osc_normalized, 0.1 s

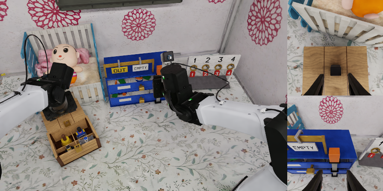R 422 -166 196, 93 -1 -36, -1 -100 1, 43. L 412 208 106, 47 18 -87, 36 -93 0, 43. Camera -119 2 745, 65 -12 -76, -18 -98 0

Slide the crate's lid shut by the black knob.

[0.000, 0.000, 0.000, 0.000, 0.000, 0.000, 0.04, 0.007, 0.003, -0.014, 0.000, 0.000, 0.000, 0.05]
